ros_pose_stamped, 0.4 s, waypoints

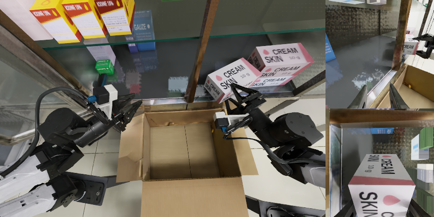R 380 -140 207, 83 56 -4, 3 2 100, 65. L 303 169 249, 74 -67 -9, -67 -74 1, 30. Camera 120 35 600, 41 11 -90, 12 -99 -7
right_pose: {position: {x: 0.3796, y: -0.1404, z: 0.2065}, orientation: {x: 0.338, y: 0.636, z: 0.612, w: 0.325}}
right_gripper: {position: 0.0650}
left_pose: {position: {x: 0.3028, y: 0.1687, z: 0.2494}, orientation: {x: 0.688, y: -0.264, z: 0.629, w: 0.245}}
left_gripper: {position: 0.0303}

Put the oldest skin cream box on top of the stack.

right_pose: {position: {x: 0.3792, y: -0.1404, z: 0.2128}, orientation: {x: 0.336, y: 0.632, z: 0.617, w: 0.327}}
right_gripper: {position: 0.0585}
left_pose: {position: {x: 0.3027, y: 0.1688, z: 0.2493}, orientation: {x: 0.689, y: -0.264, z: 0.629, w: 0.245}}
left_gripper: {position: 0.0299}
